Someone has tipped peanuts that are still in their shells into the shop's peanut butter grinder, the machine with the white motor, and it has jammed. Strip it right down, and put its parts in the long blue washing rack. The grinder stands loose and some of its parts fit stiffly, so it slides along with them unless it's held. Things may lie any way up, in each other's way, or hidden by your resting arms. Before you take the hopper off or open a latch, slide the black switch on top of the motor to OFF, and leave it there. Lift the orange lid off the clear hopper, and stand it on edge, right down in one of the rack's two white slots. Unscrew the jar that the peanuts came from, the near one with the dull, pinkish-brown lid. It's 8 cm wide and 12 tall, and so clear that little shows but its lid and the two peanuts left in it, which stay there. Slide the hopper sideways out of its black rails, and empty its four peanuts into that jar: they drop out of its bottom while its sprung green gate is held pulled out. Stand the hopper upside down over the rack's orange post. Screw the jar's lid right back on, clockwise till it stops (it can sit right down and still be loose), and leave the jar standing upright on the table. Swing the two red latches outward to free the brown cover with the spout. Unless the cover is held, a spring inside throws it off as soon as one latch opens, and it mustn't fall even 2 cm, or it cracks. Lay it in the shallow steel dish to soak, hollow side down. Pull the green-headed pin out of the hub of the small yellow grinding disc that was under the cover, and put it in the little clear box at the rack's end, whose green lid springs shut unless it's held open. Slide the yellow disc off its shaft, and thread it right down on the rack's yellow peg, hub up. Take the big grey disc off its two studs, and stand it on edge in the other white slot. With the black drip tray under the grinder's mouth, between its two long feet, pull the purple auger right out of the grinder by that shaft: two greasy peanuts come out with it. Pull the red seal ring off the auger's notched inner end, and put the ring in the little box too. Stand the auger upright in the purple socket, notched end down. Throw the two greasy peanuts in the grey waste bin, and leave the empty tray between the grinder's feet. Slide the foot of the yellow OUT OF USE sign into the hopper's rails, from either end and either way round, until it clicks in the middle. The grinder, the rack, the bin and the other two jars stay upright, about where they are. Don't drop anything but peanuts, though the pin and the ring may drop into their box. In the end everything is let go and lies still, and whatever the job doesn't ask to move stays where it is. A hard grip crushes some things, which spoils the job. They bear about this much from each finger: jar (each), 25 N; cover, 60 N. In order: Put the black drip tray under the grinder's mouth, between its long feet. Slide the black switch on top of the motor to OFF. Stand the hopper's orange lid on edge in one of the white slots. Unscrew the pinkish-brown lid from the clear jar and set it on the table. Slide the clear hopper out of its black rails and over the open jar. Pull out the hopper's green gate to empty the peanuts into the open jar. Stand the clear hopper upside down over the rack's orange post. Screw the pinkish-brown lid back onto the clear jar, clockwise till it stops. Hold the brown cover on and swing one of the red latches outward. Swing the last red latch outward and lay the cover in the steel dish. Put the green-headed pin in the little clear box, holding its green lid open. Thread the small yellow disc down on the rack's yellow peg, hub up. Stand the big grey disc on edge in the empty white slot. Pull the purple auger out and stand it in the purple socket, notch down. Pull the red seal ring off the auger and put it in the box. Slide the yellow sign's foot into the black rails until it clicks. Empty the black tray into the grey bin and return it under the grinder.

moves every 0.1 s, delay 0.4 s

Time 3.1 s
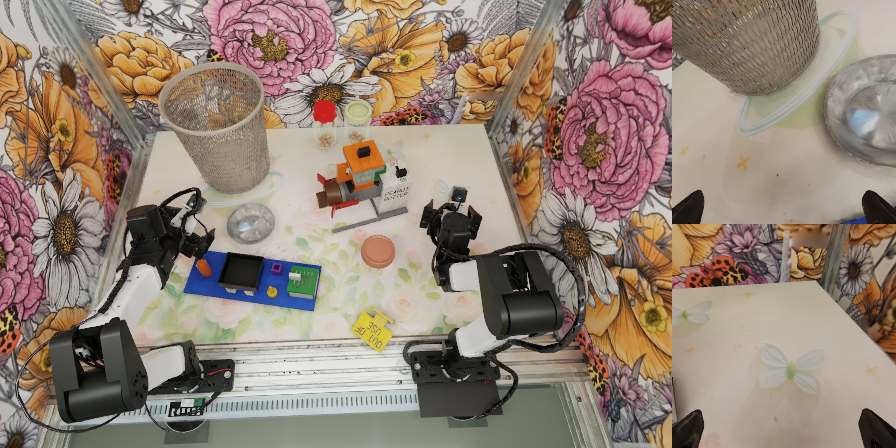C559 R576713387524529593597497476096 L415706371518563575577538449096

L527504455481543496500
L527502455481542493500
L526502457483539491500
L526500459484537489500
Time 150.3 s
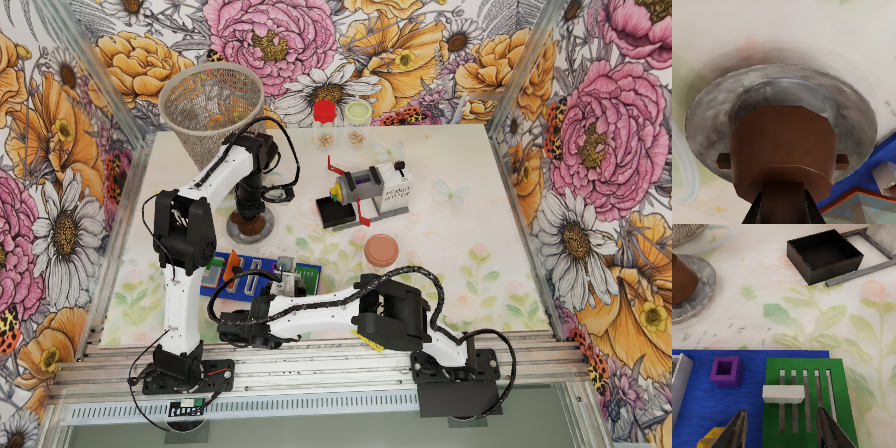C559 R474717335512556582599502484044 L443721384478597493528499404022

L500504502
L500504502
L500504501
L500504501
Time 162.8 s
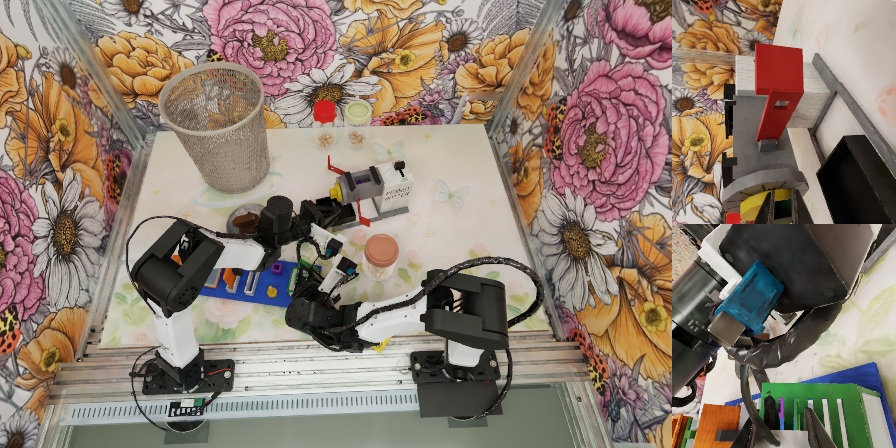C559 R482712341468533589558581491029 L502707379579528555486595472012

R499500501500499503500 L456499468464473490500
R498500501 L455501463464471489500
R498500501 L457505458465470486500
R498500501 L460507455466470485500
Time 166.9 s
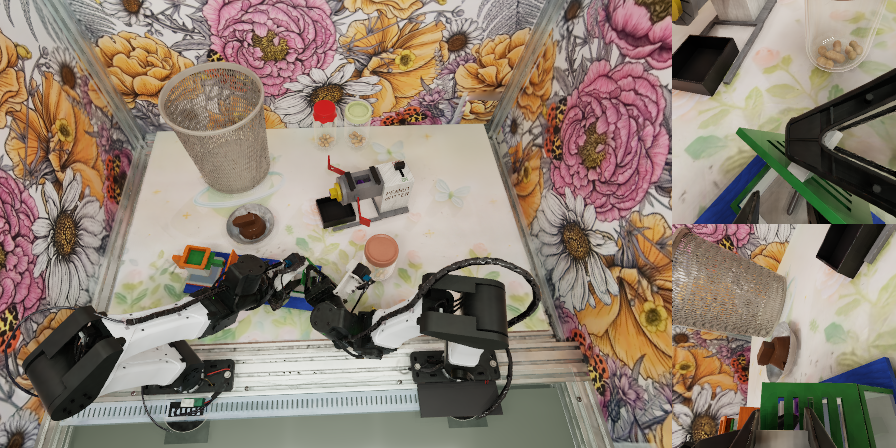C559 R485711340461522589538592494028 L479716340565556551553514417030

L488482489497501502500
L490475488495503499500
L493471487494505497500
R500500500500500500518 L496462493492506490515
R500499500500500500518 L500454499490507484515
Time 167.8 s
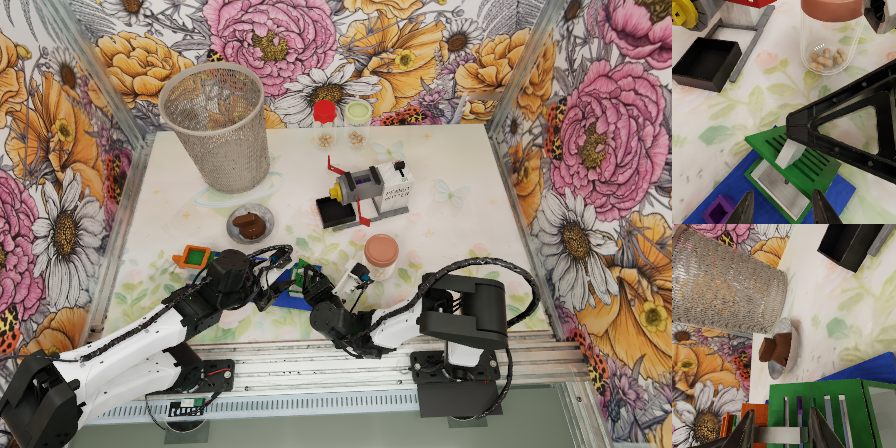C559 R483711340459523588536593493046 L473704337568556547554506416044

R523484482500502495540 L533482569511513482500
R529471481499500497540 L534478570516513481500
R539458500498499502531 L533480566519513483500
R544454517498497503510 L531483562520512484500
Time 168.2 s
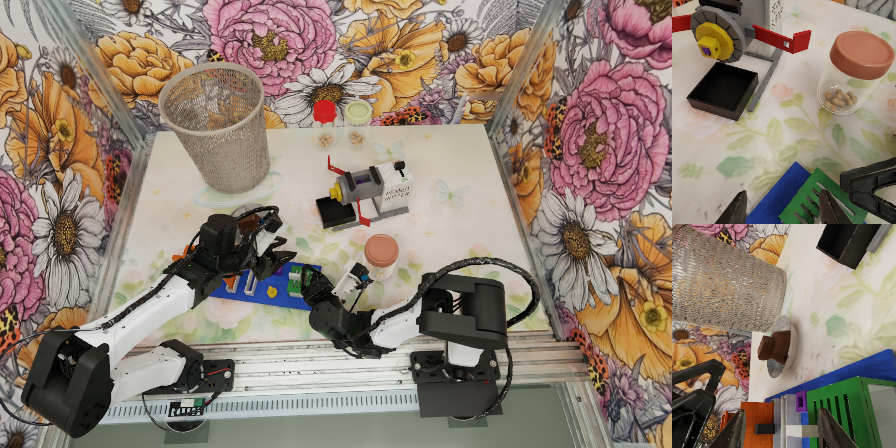C559 R484711339460524588539592492046 L475702356576551541553490416045

R548458532499496502506 L528486552519510486500
R547463538502493499500 L526489545517509488500
R545475539505491492500 L525490534514508490500
R545483540507489487500 L524492528511506492500
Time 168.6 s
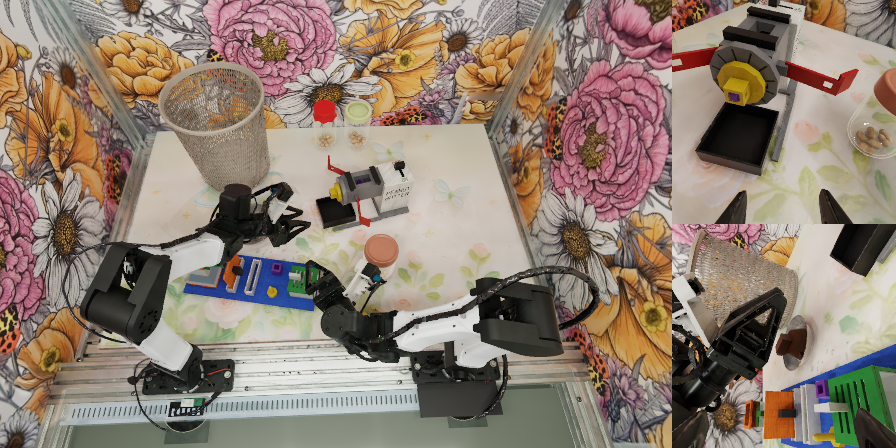C559 R490697336456522587532594492092 L483704375584539538546489412045

R545493541509488480500 L520493518508505494500
R545497542511488476500 L516494512506504495500
R543506542514487469500 L512494504504504496500
R541510542517486465500 L510494501503504497500
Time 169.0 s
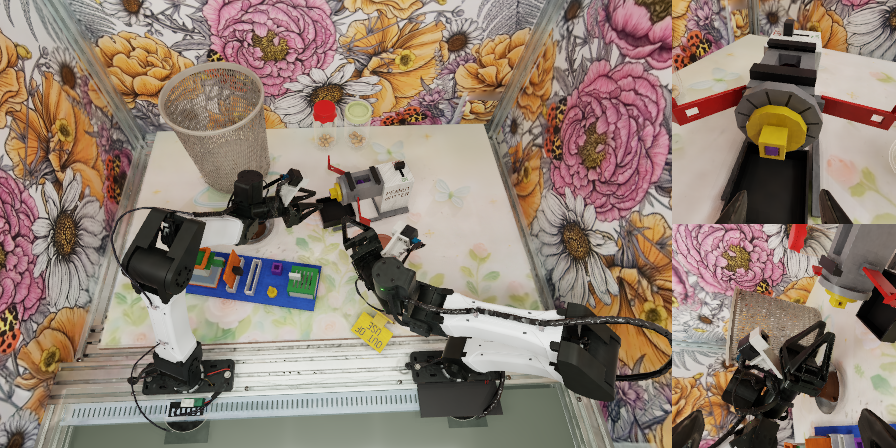C559 R509681353459516590524597494095 L489707390589528537540496408045

R538518541519486461500 L507493500502503497500
R535523539522486457500 L507493500502503497500
R526527532521487456500 L506494499501503497500
R520528527521488456500 L506495499501503498500
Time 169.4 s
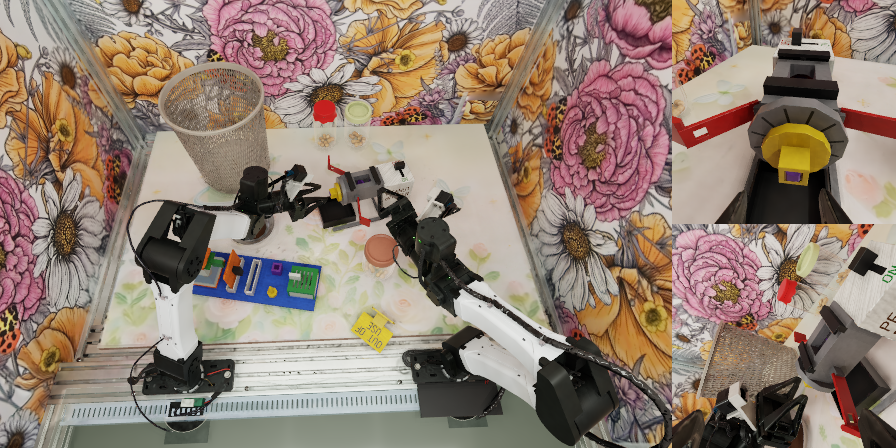C559 R533683374465520592548588500095 L492707394590524538539500408045

R511523520520490460500 L505496499501503498500
R507520517518493463500 L504497499
R502514512517495468500 L502499499
R500510510516497471500
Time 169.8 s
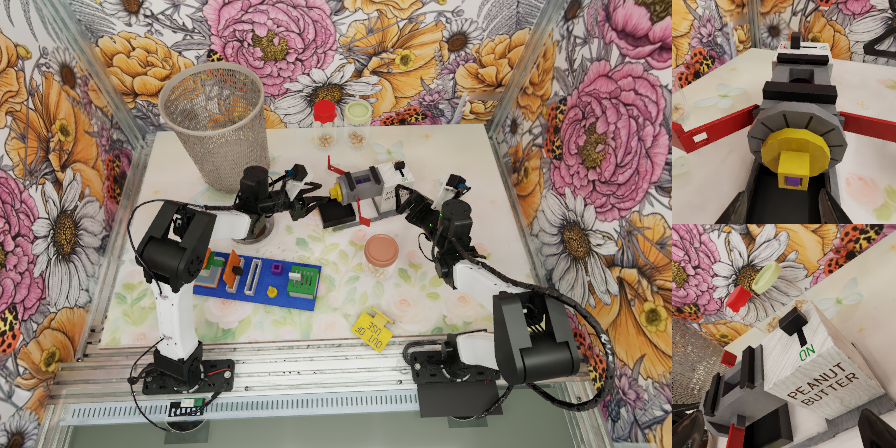C559 R546699386467527590575566508095 L493707395590523537538500408045

R499508508514499475500
R497508506513500477500
R494509505511500479500
R492510504510501481500
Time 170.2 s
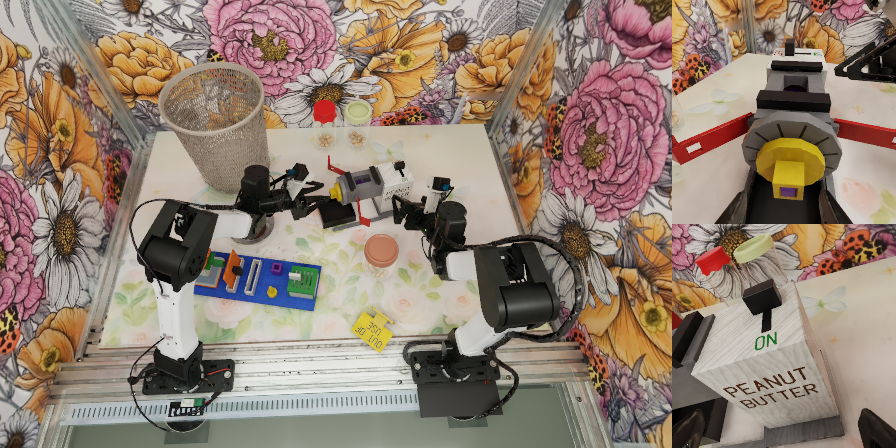C559 R548712391467530590590537521095 L494706394591521535536500407045

R491508502507500486500
R492506501506500490500
R497499501505501494500
R500495501505501496500
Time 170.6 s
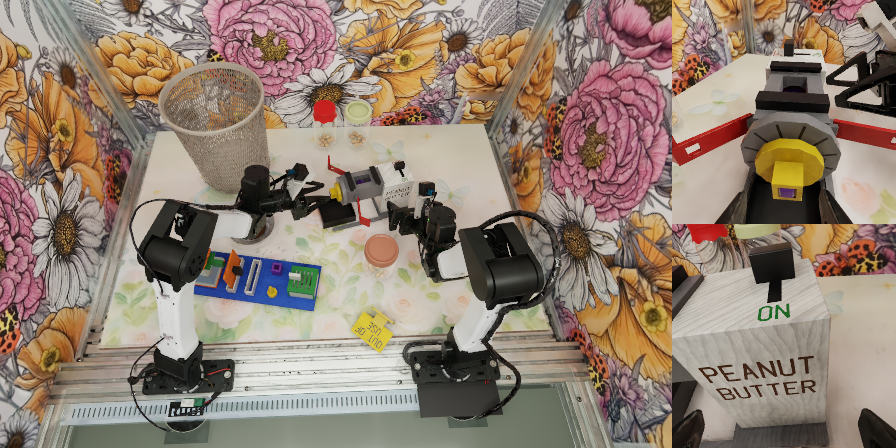C559 R546719393471530591595516526095 L494706394591521535536500407045

R501491501505501497500
R501491501505501498500
R501492501505501499500
R500492501504501499500
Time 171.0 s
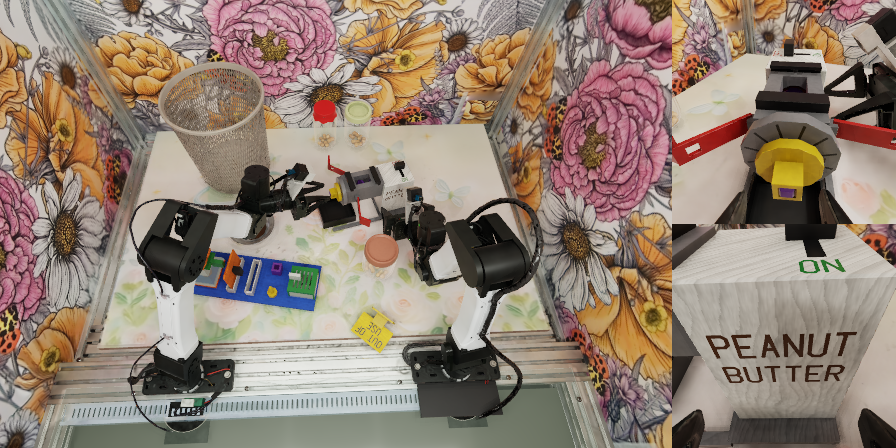C559 R544724393472532591596507527095 L494706394591521535536500407045

R500494500503500499500
R500497499
R500498499
hold
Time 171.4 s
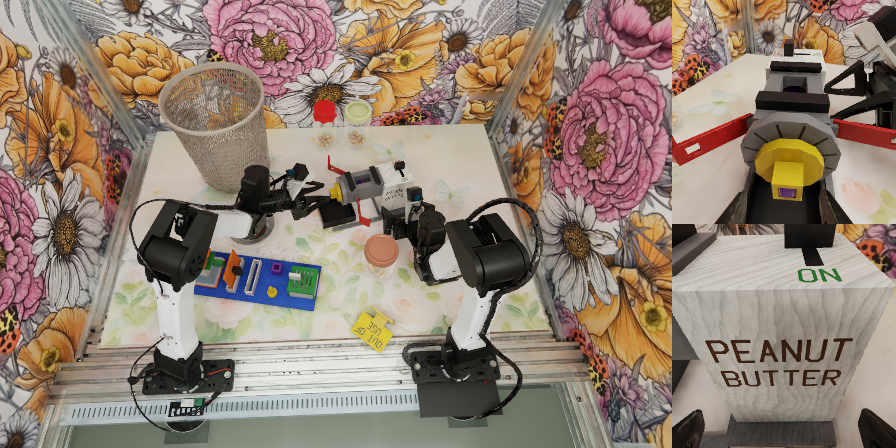C559 R544722393473530592596506527095 L494706394591521535536500407045

hold
hold
hold
hold
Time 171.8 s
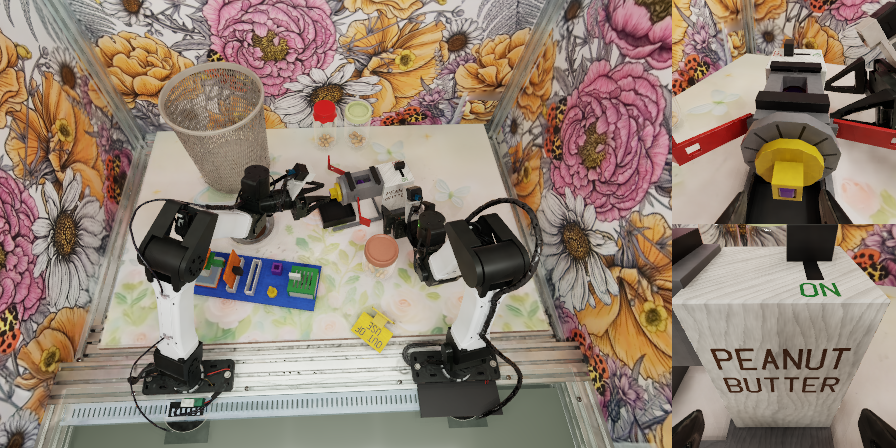C559 R544722394473528592596504527095 L494706394591521535536500407045

R499501505 L504503500500502500500
R497503511 L509505500499504501500
R496506517 L513506501499506501500
R495509522 L515506500499507501500
R494510523 L513506499500507500500
R494509522 L511507498499507501500
R494507520 L507505498499505501500
R495506518 L504502497500503500500
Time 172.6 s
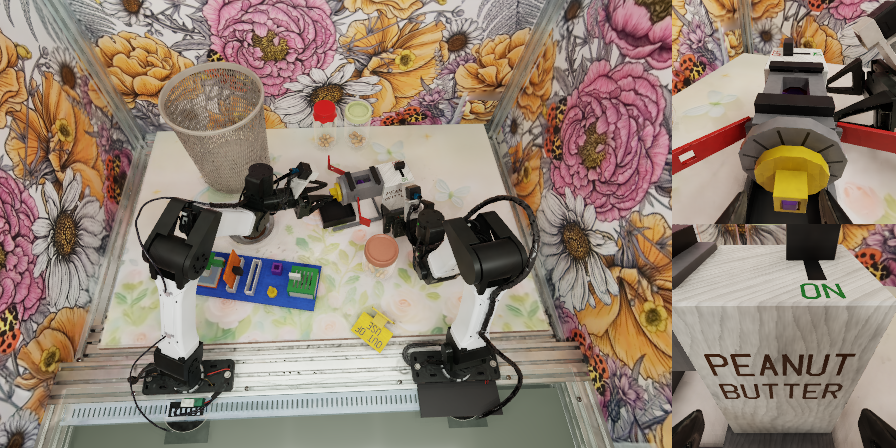C559 R543723397473529592596504527095 L497706396592521532533500406045

R497505512 L501501497
R498504508 L500502496
R499503505 L500502496
R499503505 L500502496
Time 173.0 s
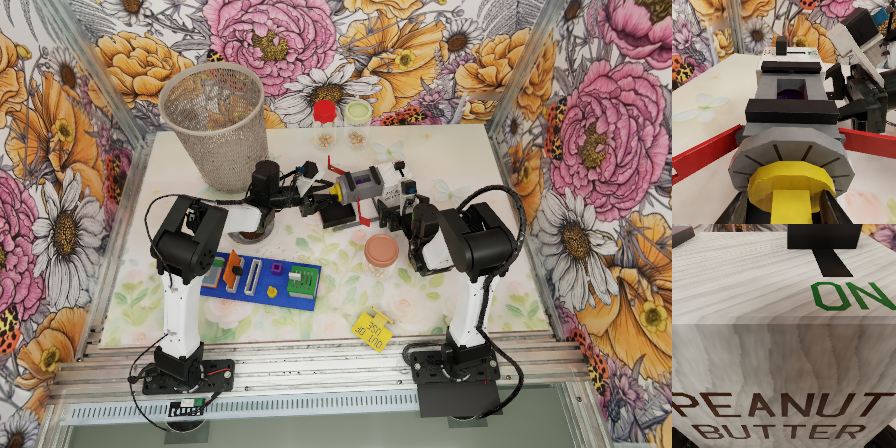C559 R542725401473529592596504527095 L500708397593521529530500404045

R499503505 L500502496
R499503505 L500502497
R499502504 L500502497
R499501502 L500502498
L499502498
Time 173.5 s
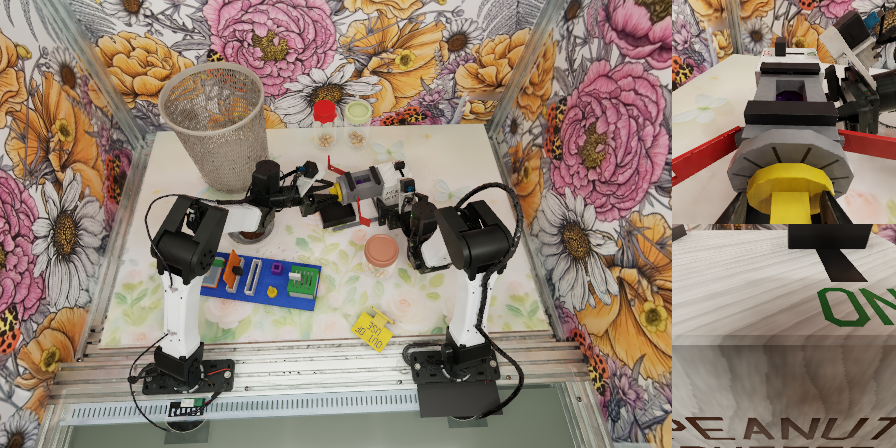C559 R542726403473528592596504527095 L500708397594521528529500404045

L499502499
L499502499
hold
hold
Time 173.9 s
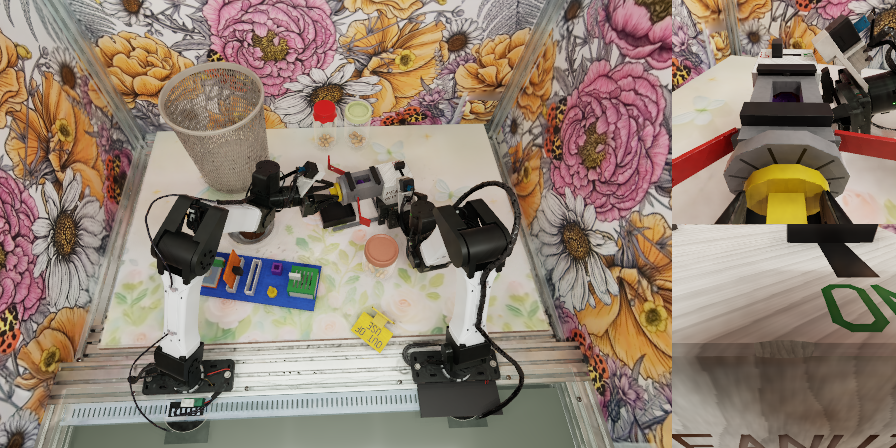C559 R541726404473528592596504527095 L500708396594521527528500404045

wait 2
R500500500500500500491 L500500501500500501491
R500500500500500500491 L500500501500500501491
R500500500500500500482 L500500501499500500482
R500500500500500500486 L500500501499500500482
R501500500500500500488 L500500501499500500482
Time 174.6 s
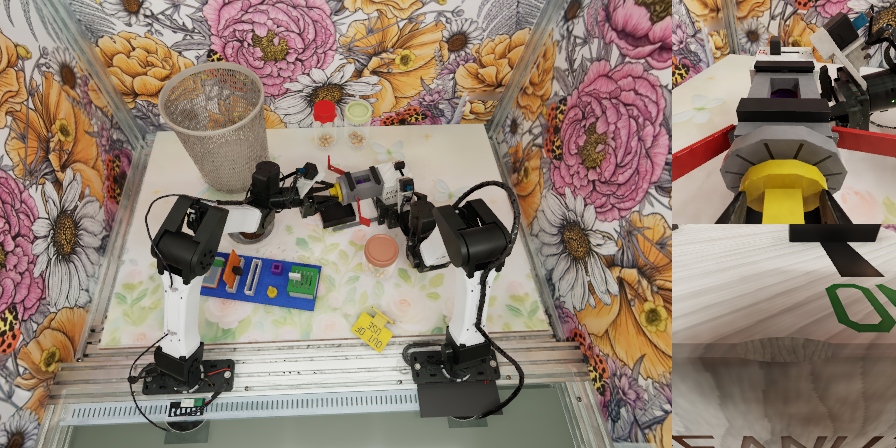C559 R541726404473528592596504527092 L500708396594521527528500404042

R500500500500500500491 L500500501499500500485
R500500500500500500491 L500500500499500500486
L500500501499500500491
L500500501499500500491
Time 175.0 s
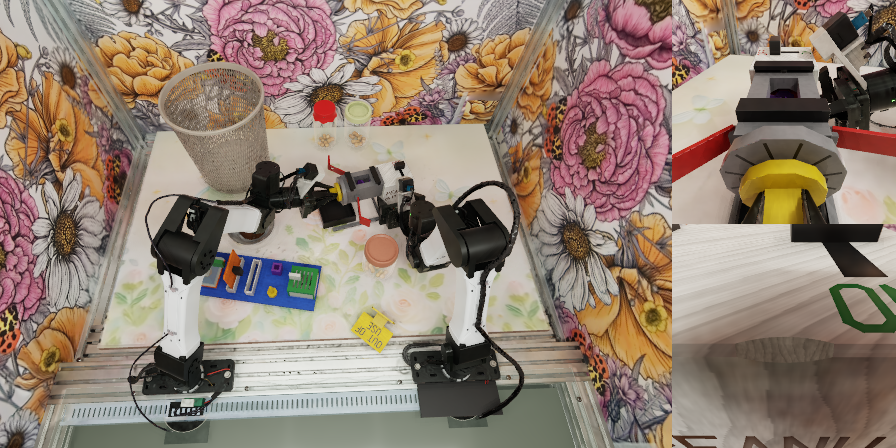C559 R541726404473528592596504527085 L500708396594521527528501404021

L494499499499500500491
L488499498
L483500496
L479501493
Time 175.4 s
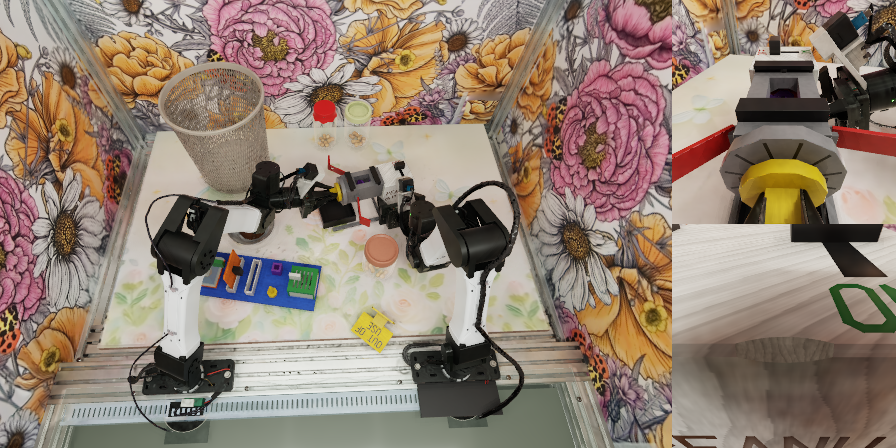C559 R541726404473528592596504527085 L500708396594521527528501404020

L475504491496499502490
L473506490493498504490
L470510484483494507490
L466514478474491510490
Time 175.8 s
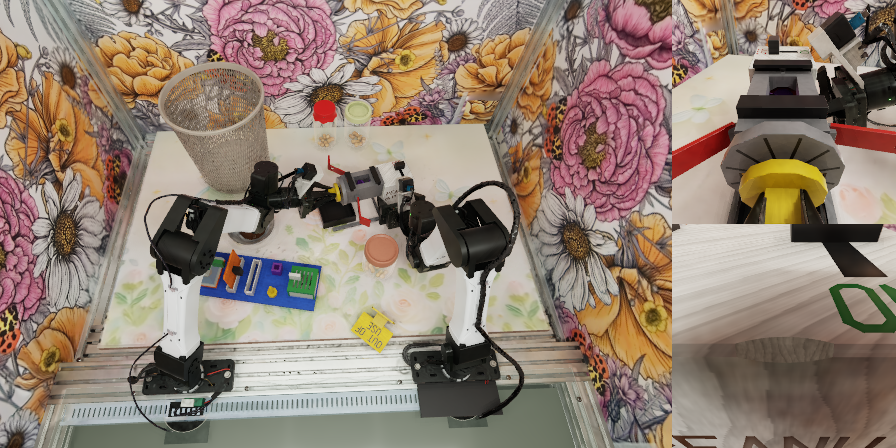C559 R541726404473528592596504527085 L498708395594520526526500404020

L463511470467487514490
L464501467464484515490
L464495463463481517490
L464497459462479519490
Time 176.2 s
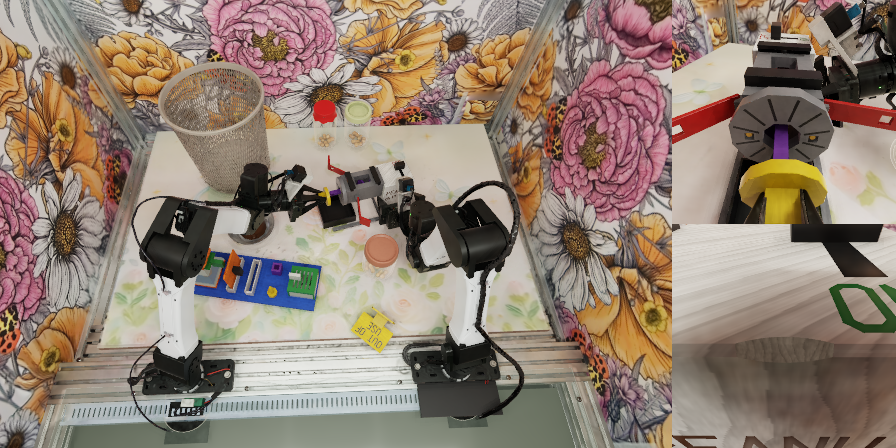C559 R541726404473528592596504527085 L490712391592529525530488405020

L462503455461478522490
L462506452461477523490
L462504450462476525490
L463498451464476526490
